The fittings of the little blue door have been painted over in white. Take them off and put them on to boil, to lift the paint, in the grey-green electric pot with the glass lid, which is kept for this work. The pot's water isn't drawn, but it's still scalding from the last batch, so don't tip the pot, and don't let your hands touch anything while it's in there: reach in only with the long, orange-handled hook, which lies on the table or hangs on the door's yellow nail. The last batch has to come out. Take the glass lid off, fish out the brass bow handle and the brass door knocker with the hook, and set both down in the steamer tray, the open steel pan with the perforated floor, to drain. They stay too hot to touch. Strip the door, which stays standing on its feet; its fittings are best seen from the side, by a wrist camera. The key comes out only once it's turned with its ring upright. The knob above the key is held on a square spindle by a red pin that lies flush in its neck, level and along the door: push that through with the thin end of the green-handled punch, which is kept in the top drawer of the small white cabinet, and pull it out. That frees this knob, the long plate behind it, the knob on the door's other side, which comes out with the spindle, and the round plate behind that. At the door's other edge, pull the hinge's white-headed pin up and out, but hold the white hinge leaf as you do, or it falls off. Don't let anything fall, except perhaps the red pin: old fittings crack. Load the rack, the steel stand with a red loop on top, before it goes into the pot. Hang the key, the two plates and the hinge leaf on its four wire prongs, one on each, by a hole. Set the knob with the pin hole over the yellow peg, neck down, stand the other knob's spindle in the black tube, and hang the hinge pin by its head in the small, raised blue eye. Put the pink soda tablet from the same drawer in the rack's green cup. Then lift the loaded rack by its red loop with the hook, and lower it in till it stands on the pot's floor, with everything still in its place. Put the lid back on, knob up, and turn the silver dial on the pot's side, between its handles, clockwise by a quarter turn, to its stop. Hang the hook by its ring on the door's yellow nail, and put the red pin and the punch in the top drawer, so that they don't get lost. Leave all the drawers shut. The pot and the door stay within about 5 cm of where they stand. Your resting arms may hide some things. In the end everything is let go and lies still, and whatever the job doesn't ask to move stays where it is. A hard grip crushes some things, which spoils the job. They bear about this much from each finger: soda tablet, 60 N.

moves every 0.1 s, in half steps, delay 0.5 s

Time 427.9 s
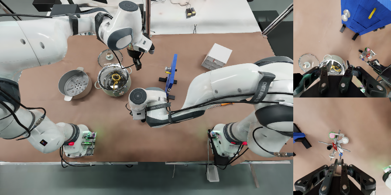C569 R480701307491599511441503419014e589577287 L480658366500600500537500407055e393565288

R500524497
R500526497
R500528497
R501522498
R501522498
R501522498
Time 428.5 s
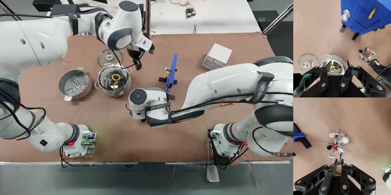C569 R480702307491599511441504419014e589577287 L480658366500600500537500407055e393565288

R500518497
R500520497
R500522497
R500518497
